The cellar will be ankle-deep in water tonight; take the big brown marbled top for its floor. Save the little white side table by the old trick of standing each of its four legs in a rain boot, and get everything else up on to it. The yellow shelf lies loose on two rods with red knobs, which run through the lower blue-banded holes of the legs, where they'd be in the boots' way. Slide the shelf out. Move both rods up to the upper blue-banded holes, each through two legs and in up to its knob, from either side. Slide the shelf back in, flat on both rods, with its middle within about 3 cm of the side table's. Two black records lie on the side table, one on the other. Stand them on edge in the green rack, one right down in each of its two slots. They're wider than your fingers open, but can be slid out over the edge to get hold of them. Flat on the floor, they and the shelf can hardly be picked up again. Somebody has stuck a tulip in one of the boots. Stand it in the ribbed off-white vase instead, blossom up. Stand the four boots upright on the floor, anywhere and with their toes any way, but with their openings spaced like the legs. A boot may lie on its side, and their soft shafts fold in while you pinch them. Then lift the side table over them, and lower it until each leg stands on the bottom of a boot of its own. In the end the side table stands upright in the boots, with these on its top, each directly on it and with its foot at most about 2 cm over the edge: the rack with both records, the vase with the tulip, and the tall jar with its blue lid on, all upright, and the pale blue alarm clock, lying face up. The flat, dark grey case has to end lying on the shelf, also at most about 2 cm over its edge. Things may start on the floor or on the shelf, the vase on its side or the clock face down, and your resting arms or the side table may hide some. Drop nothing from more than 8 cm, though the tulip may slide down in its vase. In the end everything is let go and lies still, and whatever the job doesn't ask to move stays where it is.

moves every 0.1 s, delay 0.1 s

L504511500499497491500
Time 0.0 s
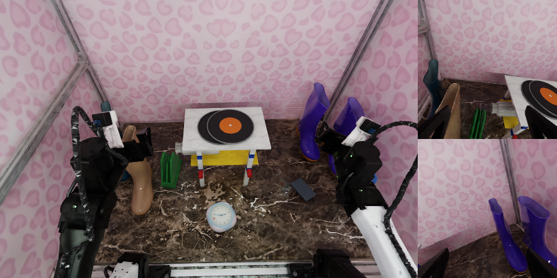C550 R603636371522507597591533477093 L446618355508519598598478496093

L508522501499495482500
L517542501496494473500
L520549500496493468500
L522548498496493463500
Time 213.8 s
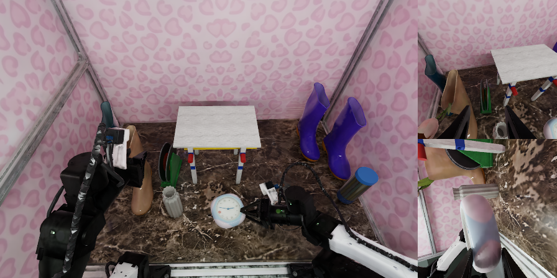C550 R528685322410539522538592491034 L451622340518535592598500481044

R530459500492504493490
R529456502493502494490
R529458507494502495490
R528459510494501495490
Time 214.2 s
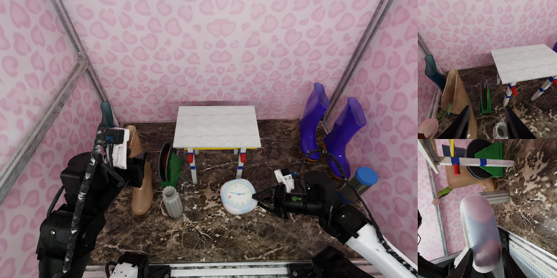C550 R536664326413539529537592489034 L451622340518535592598500481044

R527462514493501496490
R525465518492501496490
R525464520493501497490
R525462521493502498490
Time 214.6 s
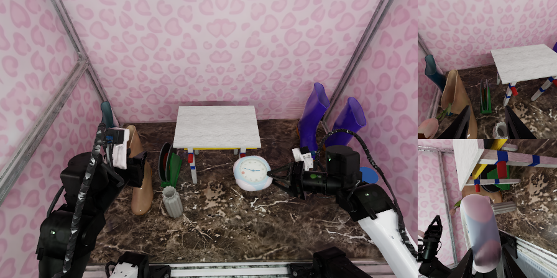C550 R545646336416540536537592486034 L451622340518535592598500481044

R521463529494503499490
R518463535496504499490
R507473546496504500490
R501482555497505500490
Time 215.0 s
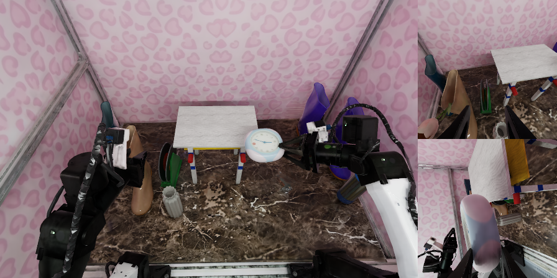C550 R552630350419540543537591484034 L451622340518535592598500481044

R489498559496504500490
R483505563497505500490
R474513561498504500490
R472516560499504500490
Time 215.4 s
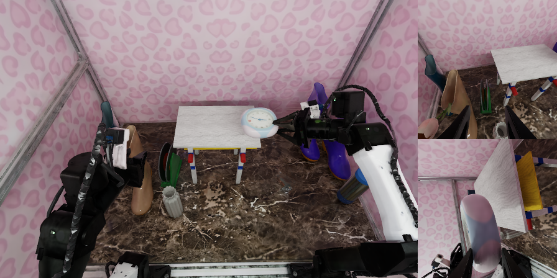C550 R549628368420541545536591481034 L451622340518535592598500481044

R471517559499505500490
R472517558500505500490
R473515549500504500490
R475514539501503500490
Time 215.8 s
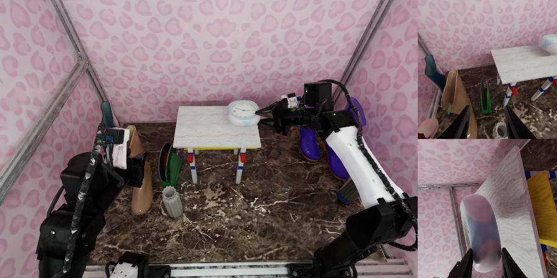C550 R539634385421542545536591478034 L451622340518535592598500481044

R476513527500502500490
R476513520500501499490
R484509513
R492506510
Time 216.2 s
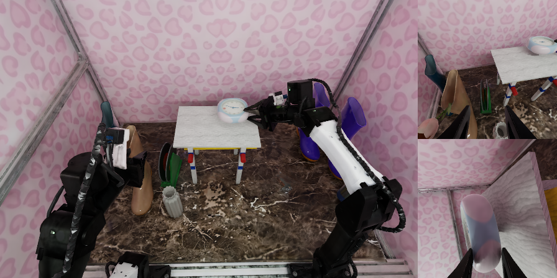C550 R531639393421542545535591478034 L451622340518535592598500481044

R499504507
R500503506
R500503506
R500503505
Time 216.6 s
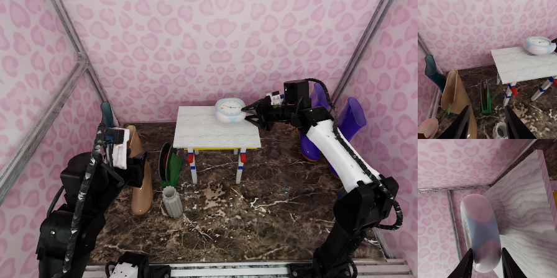C550 R530639393421542545536591478034 L451622340518535592598500481044

R500504504
R499505503
R499504502
R499502500
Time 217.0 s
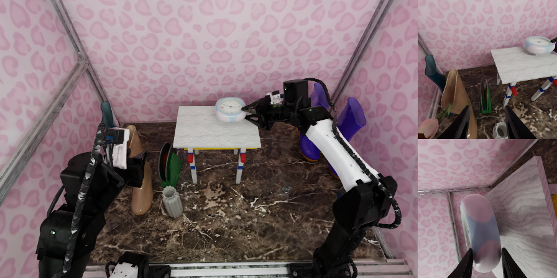C550 R530640395422542546536591478034 L451622340518535592598500481044

hold
R499499498
R499499498
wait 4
R500503500502499500490
R499507501504499500490
R499511500503499500490
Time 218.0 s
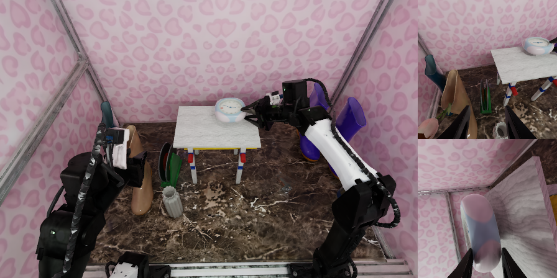C550 R530640395422542546536591478034 L451622340518535592598500481044

R500515497500499500490
R501507496
R501500496
R501500495
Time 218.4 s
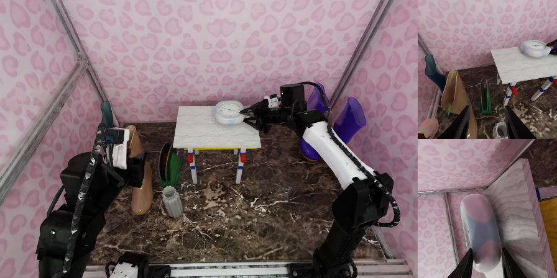C550 R530644396422543546536590477034 L451622340518535592598500481044

R501500495
R501499495
R501499495
R501499495
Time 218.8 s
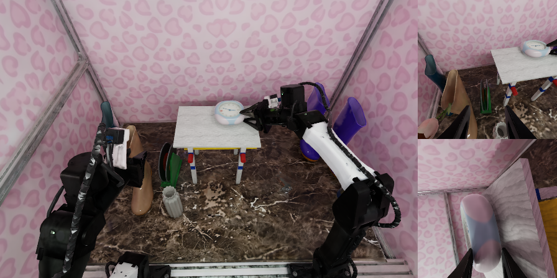C550 R530644396422542546536591478034 L451622340518535592598500481044

R501499496
R500499498
hold
hold
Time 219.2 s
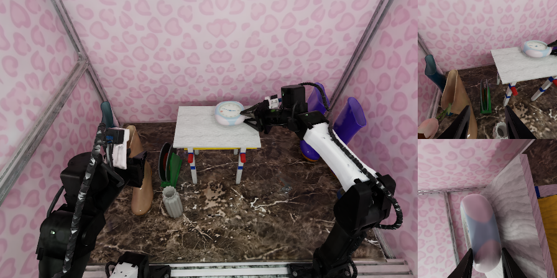C550 R530644395422542546536591478034 L451622340518535592598500481044

hold
R501500500500500499514 L493507501506495500500
R501500500500500499511 L487513502511490500500
R501500500500500500510 L483528500515485499500
R501502501 L480532498518483499500
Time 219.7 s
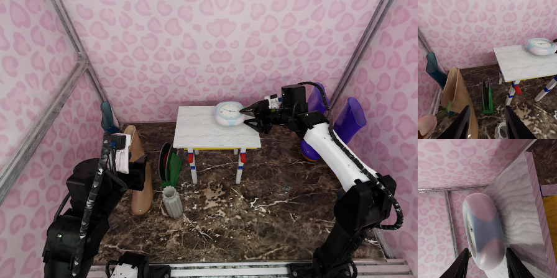C550 R530643394421541546536591480045 L450628339515532594599502484044

R510499495498500499500 L478535498520481497500
R519494488498499498500 L475535497521479497500
R524484481503499497500 L477529500523479494500
R527476478508500496500 L478523503524479492500
